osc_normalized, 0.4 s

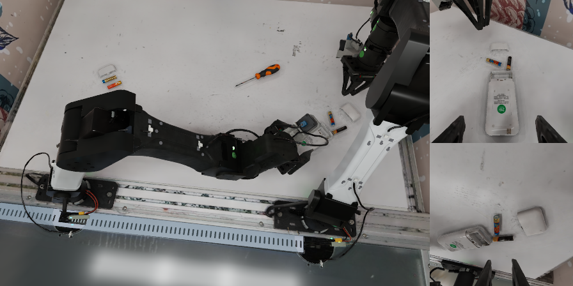R 326 -374 94, -30 8 -95, 21 -97 -15, 20. L 171 -244 91, 56 -70 -45, -78 -62 -2, 71. Camera -114 -67 719, 38 4 -93, 11 -99 0

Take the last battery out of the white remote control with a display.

[-0.002, -0.001, -0.001, 0.000, 0.000, 0.000, 0.55, 0.000, 0.000, 0.000, 0.000, 0.000, 0.000, -0.55]
